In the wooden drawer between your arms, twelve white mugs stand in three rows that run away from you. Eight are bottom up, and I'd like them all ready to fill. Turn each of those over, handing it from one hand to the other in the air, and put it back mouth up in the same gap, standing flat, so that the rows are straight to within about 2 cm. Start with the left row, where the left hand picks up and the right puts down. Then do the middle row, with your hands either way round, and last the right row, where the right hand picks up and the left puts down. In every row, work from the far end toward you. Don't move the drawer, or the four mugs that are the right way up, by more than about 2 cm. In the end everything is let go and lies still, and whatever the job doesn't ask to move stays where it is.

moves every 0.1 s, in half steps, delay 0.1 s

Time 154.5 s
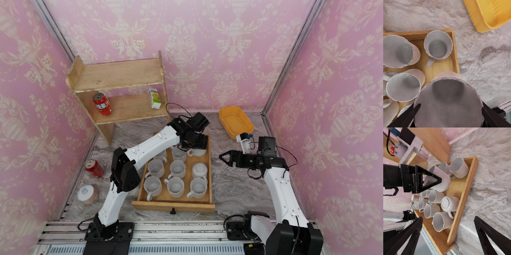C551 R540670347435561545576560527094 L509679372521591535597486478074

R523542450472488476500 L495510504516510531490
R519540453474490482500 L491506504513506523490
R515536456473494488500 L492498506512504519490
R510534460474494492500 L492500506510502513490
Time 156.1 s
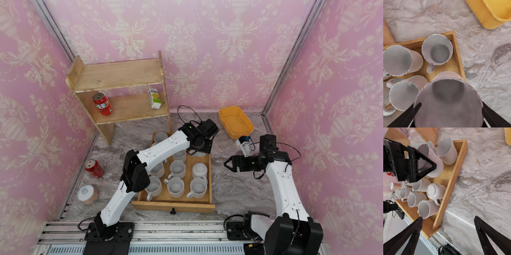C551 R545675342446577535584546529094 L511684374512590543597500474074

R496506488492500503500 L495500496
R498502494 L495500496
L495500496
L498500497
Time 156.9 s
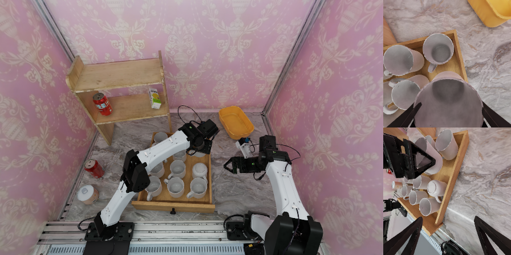C551 R545676340446578532584548526094 L511684373510590543596502474074

L521516514509500496490
L521538514509500496490
L520552513508500494490
L510566507505500496490
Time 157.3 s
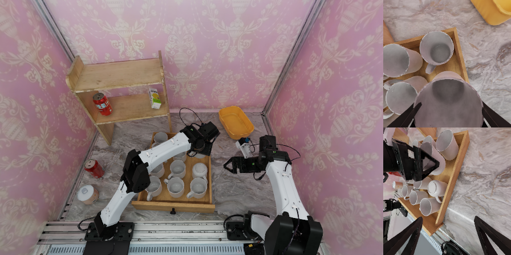C551 R545676340445577532583548526094 L511689373509590543596503473074

L506562508505500496490
L510538510507500492490
L512522513508500491490
L514504515508500491490
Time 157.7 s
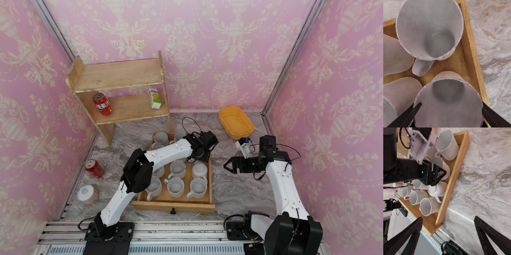C551 R545676340445577532583548527094 L509703372506591541596506473074

L512500513507500492490
L509498508504500495490
L506498508
L505498506
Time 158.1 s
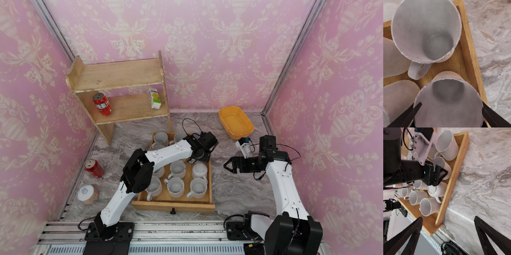C551 R545676340445577532583548527094 L510703372507590543596506473074

L505498506
L505498506
L505498506
L505498506502498496515
L505496504502498496515
R499506498497498492500 L494470495497500500511
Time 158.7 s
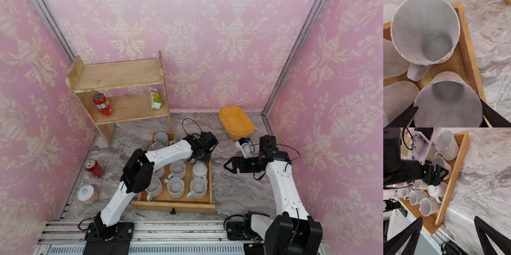C551 R545676340445577532583548527094 L511703373508590544596505473082

R499512498495498484500 L478444484494500505500
R499514498491496479500 L473430478493500508500
R497512502492496473500 L490406483497502500500
R496508508493496470500 L503394490500504493500
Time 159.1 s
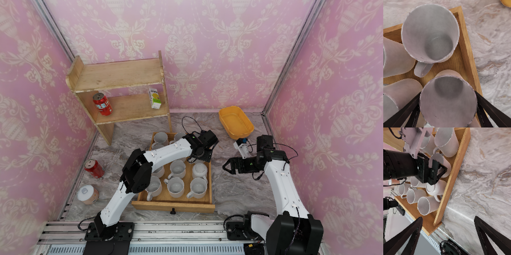C551 R544679339449581527585544528094 L510697372507590543596505473088

R493502510496496468500 L512392496500504490500
R498496511498500474500 L508422491497504492500
R488498511498498471500 L473446491488504491507
R476498515497494467500 L436474488478504494507
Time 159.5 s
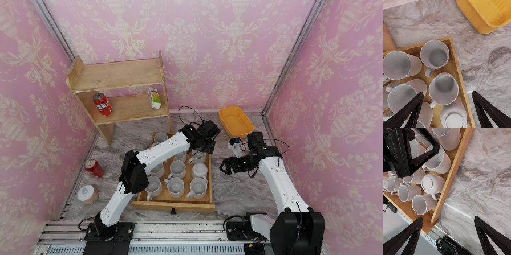C551 R541680339458588523588535532094 L513682374515587547596499472091

R468498517497492467500 L421474492474504492500
R462500519499492466500 L415458504480502483500
R459502519498494464500 L420454503483504478500
R452502519499492463500 L425460497483506475500
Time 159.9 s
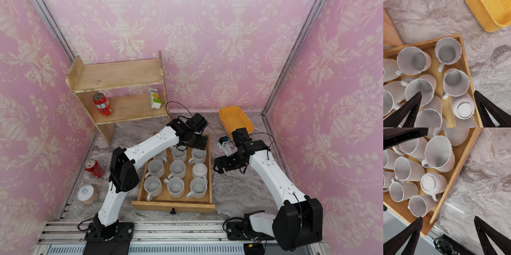C551 R533682341468593516588523542094 L499678376518590539596492474094

R449504521501492464500 L430464498484506472500
R447506520501494464500 L431472495484506472500
R443508521501492464500 L427476490484506472500
R462502516502496473500 L450480487487506477500
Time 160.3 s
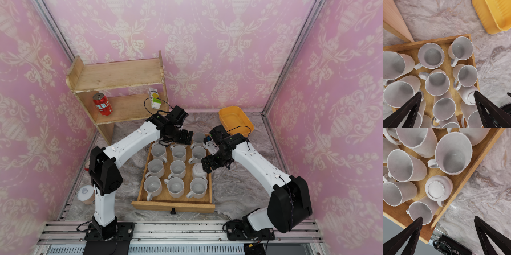C551 R521684343481598511586511551094 L484674377527590534595480477094

R459506519505496476500 L454480485487506477500
R457508520507496480500 L455480484489506476500
R447510523507494480500 L448484481486504475500
R452510519505494484500 L454482485489502478500
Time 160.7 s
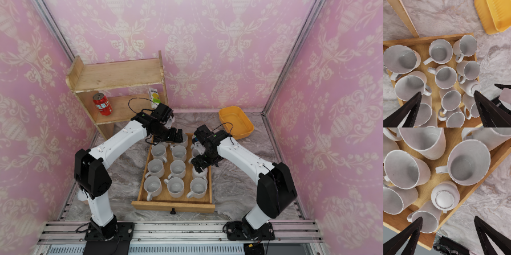C551 R514687344488599510583505555094 L476673376533589530594472478094

R478508517505500486500 L468486487490502480500
R498506514504504489500 L478494484491504484500
R507508510504504489500 L481500485490504487500
R508508507503504490500 L480500487492502489500
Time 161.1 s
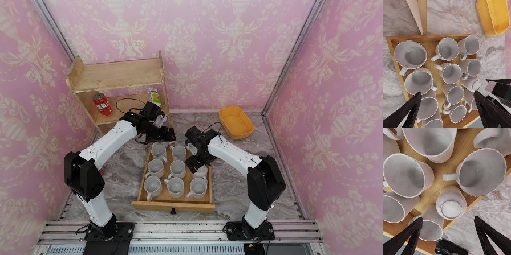C551 R510689345492599509582502558094 L469672376538588528592466482094

R508510507503502490500 L483498488492502489500
R508510507503502490500 L486496488494502489500
R509512506504502492500 L488496487494502489500
R509514506503502490500 L488496487494500489500
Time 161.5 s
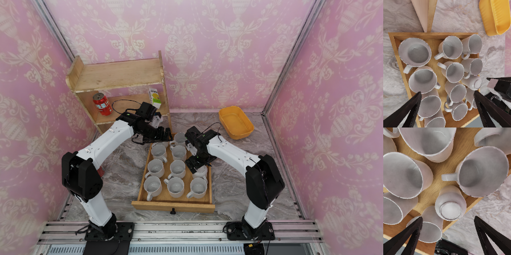C551 R510691346493599508582501558094 L465673376540588526592464483094

R511514504501502492500 L489494488494500489500
R508508504503502490500 L493492490496502491500
R508506504504502492500 L498492491497502492500
R508504504504502492500 L503492490497504492500
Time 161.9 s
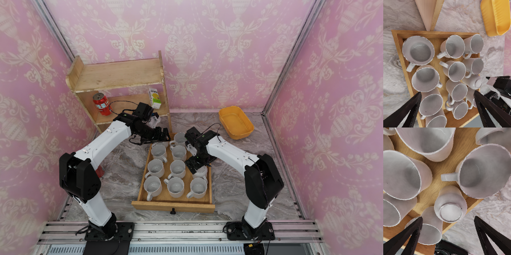C551 R510692346494599508582501558094 L463673376540588526591462485094

R508504504502502493500 L504494489495504494500
R508504504502502493500 L504492489495504494500
R507504502502502493500 L504492489495502494500
R506502501 L503494490496502495500
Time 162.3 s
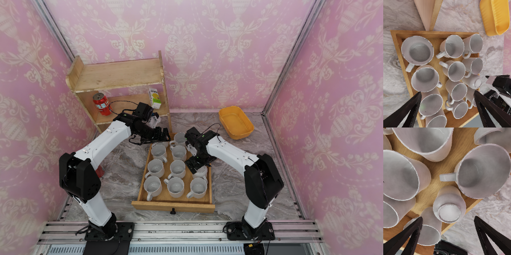C551 R510692346495600509582499558094 L463673376541587525591461484094

L500494493
L498496494
L499498496
hold
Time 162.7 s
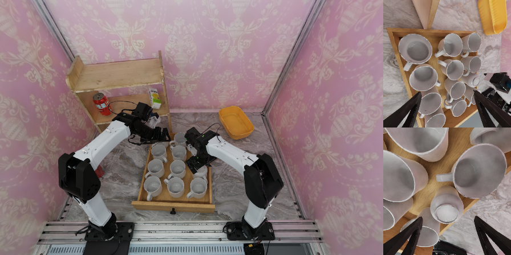C551 R511692347497599510582497557094 L463673375543587524590460484094

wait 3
R490512503501498504500
R479524506500498507500
R482544503499498506500
R486554501
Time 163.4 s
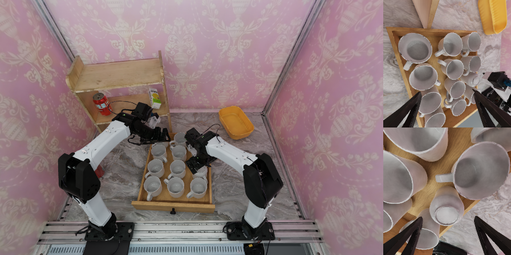C551 R511696347497600510582497557094 L463673374543587524590459484094

R492554496498500504500
R492548496
R493534500501500504500
R494524502501500502500
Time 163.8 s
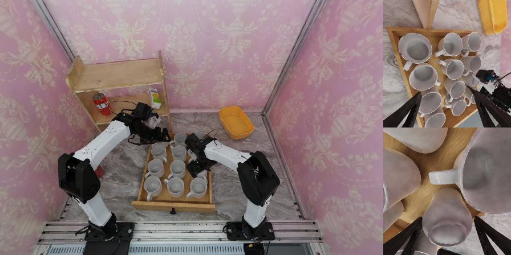C551 R512704345499600508582497557094 L463673374543587524590459484094

R492512506
R492506503
R493502500
R494502499
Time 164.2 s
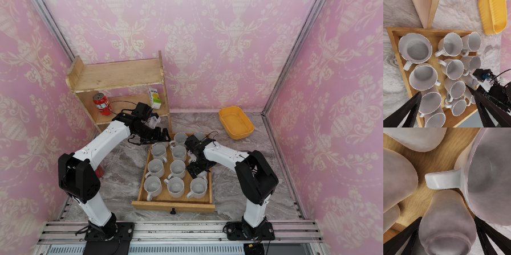C551 R511705346498600508583497556094 L463673374543587524590459484094

R496502498
R496502501
R497500500500498503468
R497500500500498503468
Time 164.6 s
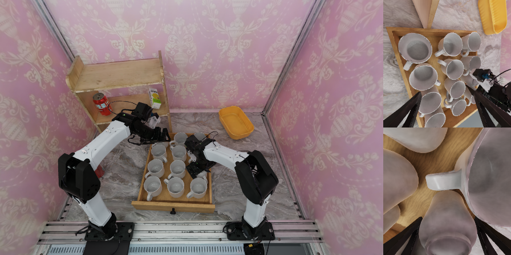C551 R511706346498600508583497556080 L463673374543587524590459484094

R499500498498498501482
R499500498500498500489
R500500500500500500489
R500500500500500500489
R502472493497500500490 L504494495497496492500
R506442488495500496490 L506488488494494485500
R504440489 L506490488494494485500
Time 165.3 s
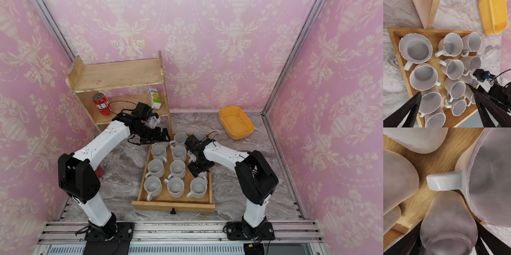C551 R511705346498600507583497556074 L463672374544587524590459485094

R502416493 L507490482490494480500
R504402492 L504494479486492475500
R504412492 L504498482489492478500
R494400499506500508490 L507496480487492477500
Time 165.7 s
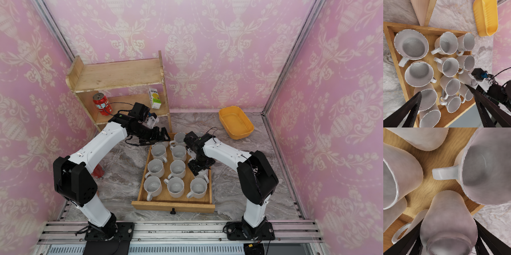C551 R512698345501600504582497557074 L464670372549584523587452489094

R487394502507500512490 L511490479489494476500
R482394506508500514490 L510492480489494476500
R482390509509504526490 L512488476487492472500
R486392508509510536490 L515484471483490468500
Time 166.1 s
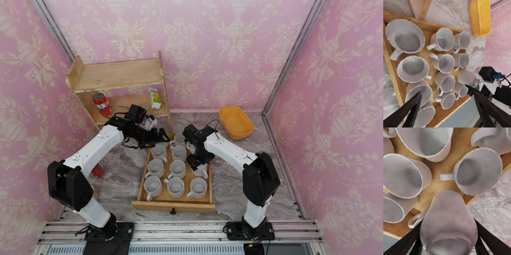C551 R509687346497600506582499557074 L464668368556580522583444493094

R488402507508514547490 L521480464482490463500
R486410511508516554490 L523478465481488462500
R483416510508518560490 L529476463480490460500
R476424508507518562490 L535474461480492460500
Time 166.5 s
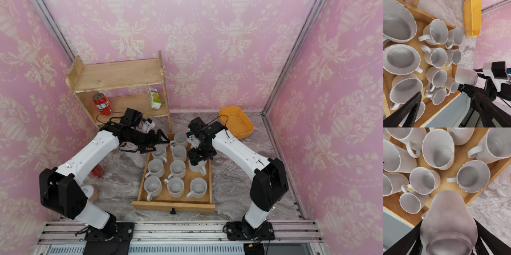C551 R508677347480598508584513552074 L466665363566573520574433502094

R472428509507516565490 L535474461479492459500
R468424511509516568490 L535472461479492459500
R466422515512516569490 L535470463479492459500
R465418517513516570490 L538468464479494459500
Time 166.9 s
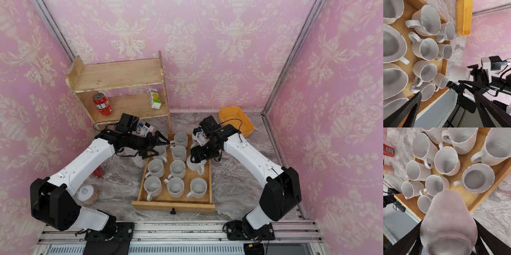C551 R507672346455589510583537542074 L470662356577561520559421514094

R465416519514514572490 L538466464479496459500
R466412521514514572490 L535466463479496459500
R469408521516514574490 L533464465480496460500
R469402521518512574490 L532464466480496460500
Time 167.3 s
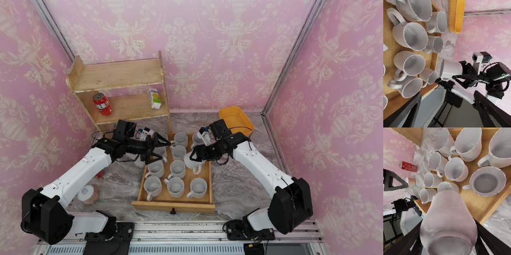C551 R505670347438577515576555534074 L473658351585550519546414522094

R471398522520512575490 L530462467479498463500
R471392522521512574490 L530462470479498463500
R476386521522510576490 L528464471481500465500
R479378519524510575490 L528466471482500466500
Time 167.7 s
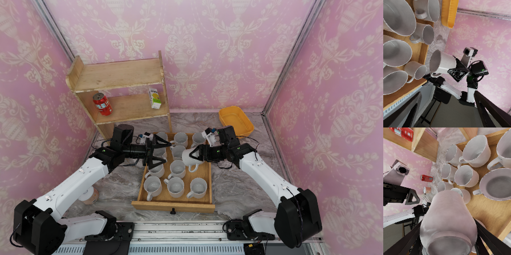C551 R502666347420555523559577525074 L477653344592536519528410532094

R485372516525510576490 L529468478484498469500
R490368513527508575490 L528470484487498472500
R492364506530508575490 L528480494486498478500
R494360502531508574490 L527492502485498484500
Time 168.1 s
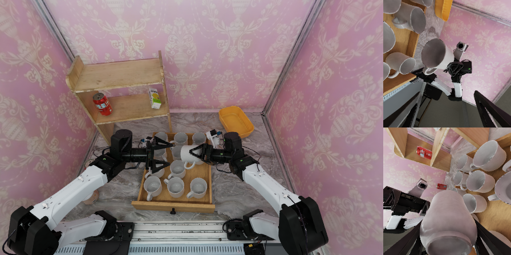C551 R501662348411534530541589519074 L480650341595526518518409538094

R496370501532506559490 L520498507489498488500
R496386498529502545490 L516502511494498492500
R498404497527500535490 L512504513
R500426493522500526490 L512506513
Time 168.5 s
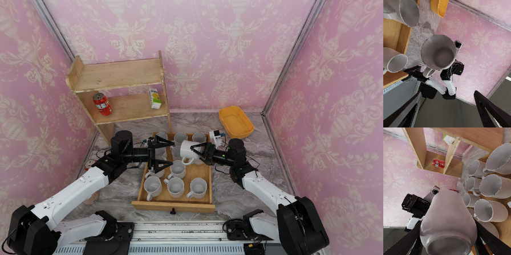C551 R501655349407513535520596518074 L483647341596521518511410542094

R498444491517498522490 L511506512499502498500
R497450492516498518490 L511504512
R497454492516498518490 L511498512
R497456492516500518490 L513494510503502498500
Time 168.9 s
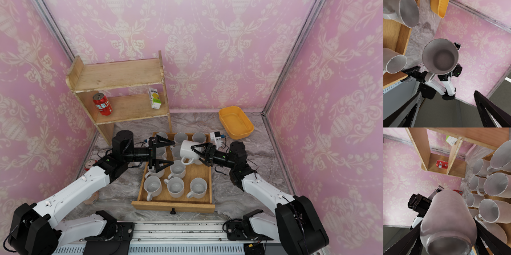C551 R501655349407510535516598515074 L483648342596521518512410543094

R498454497518500517490 L513492510
R499448498521500514490 L512492509
R500440503522500513490 L510494510
R501440502524500512490 L510494510
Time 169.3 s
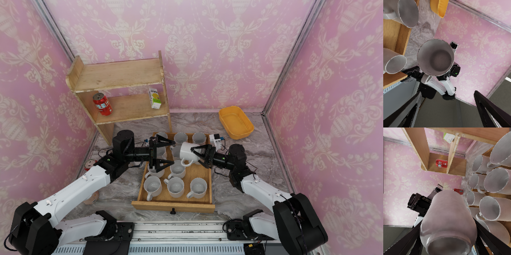C551 R500657348407509534513598511074 L484648342596521518512410542094

R501442502523502510490 L509494508
R501444502523502510490 L509494508
R501446502523500510490 L506496508
R500450500522500509490 L504496505
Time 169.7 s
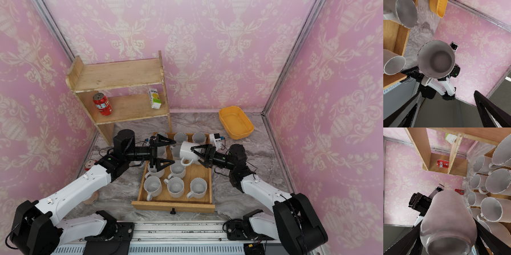C551 R500656348406507535512598513074 L484647343596520518511410542094

R500458500518500507490
R501466502512500506490
R501478502508500504490
R500490500
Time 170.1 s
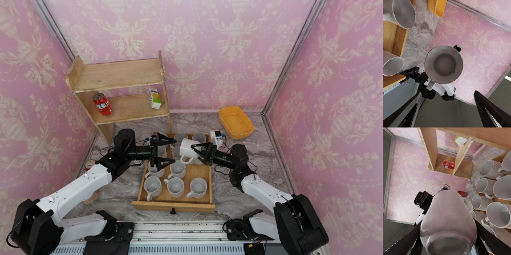C551 R500650348406500535508597522074 L485647343596519518511409541094

hold
R500504500
R500506500
R500506500
R500506500
R501506502
R501506502
R500506500
R500506500
R500504500
R500504500
R500504500
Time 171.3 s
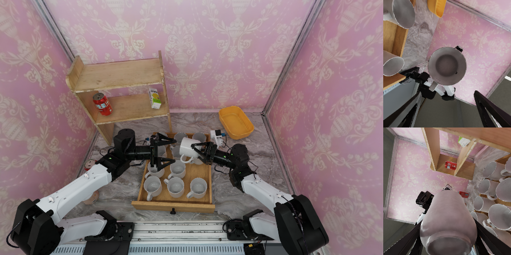C551 R500649348406500535508597522074 L485647343596519518511409541094

hold
hold
hold
L516502511504502502500
L530502520508502501500
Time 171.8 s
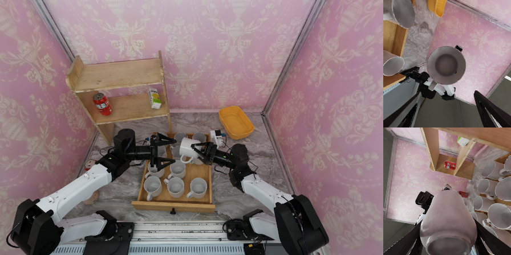C551 R500650348406500535508597522074 L485647343597519518511409541094

L549512531507502502500
L556522538504500502500
L554522542
L549520541503496500500
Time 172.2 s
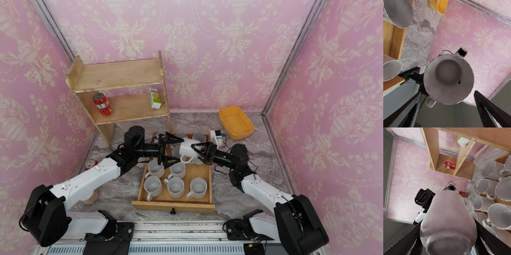C551 R500650348406500535508597522074 L494651347597522513515411542094

L534510532504494499500
L525502526506494498500
L513496518506494498500
L505494514506494498500
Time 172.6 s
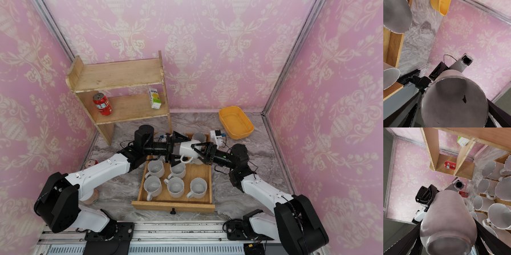C551 R500650348406500535508597522074 L499654350596523513516411543094

L501494512504494499500
L502496509504496499500
L502496509504496499500
L500496507
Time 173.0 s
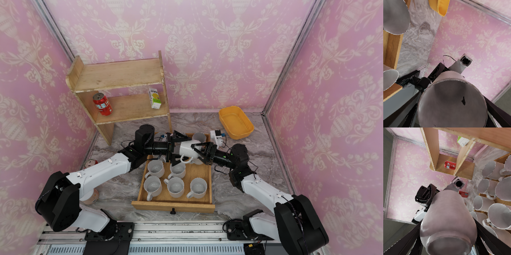C551 R500650348406500535508597522074 L499654351596523513515410542094

L500498507502496499468
L501498504502496499468
L500500503502498499483
L501500502500500500489
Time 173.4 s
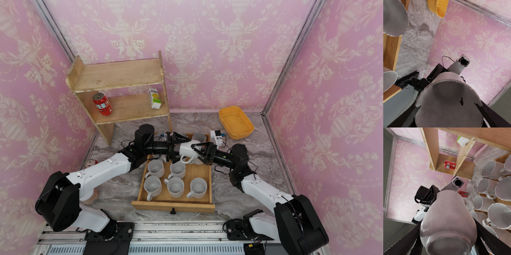C551 R500650347406500535508597521074 L499653351596522515514410541074

L500500500500500500489
L500500500500500500489
R500500500500500500521
R502500499500500500521
R516504488497496500516 L492496496502502499490
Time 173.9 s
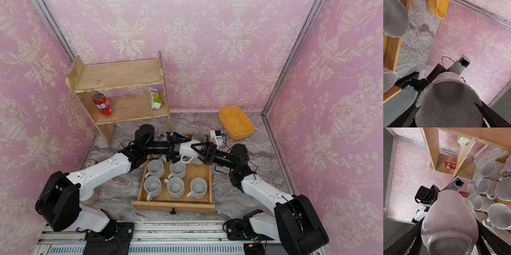C551 R500649347406500535508597522086 L499654352596523516514410542074

R529510475492490496500 L482486489503506498490
R554512472492492496500 L471496492502504503490
R570516470493496498500 L458510494500502507490
R572520476493498498500 L454522502505498519490
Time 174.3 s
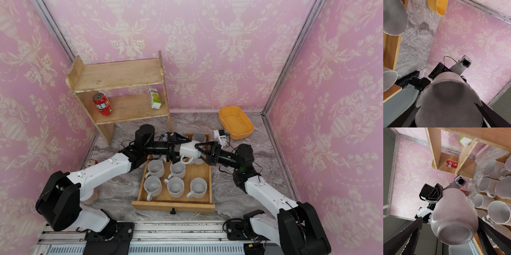C551 R506647345406499533507597524094 L499653351597522514515410541074

R563526480490496497500 L458528501509498528490
R550522490488496497500 L477528490517506535490
R543516497488496497500 L490518487522510539490
R535520503486496498500 L499508488531514541490
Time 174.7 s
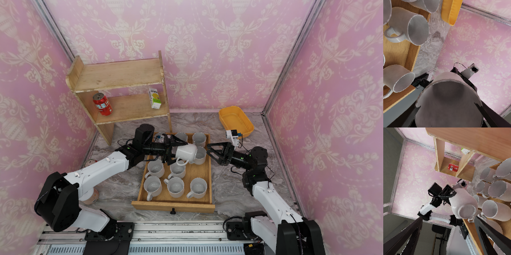C551 R517645344407498536508596527094 L494660352592536516528413541074

R533524510483498498500 L502512486531514544490
R531522514483498498500 L502520486529516548490
R530520517483500498500 L499524488529514551490
R530518520483500500500 L498522491530514553490
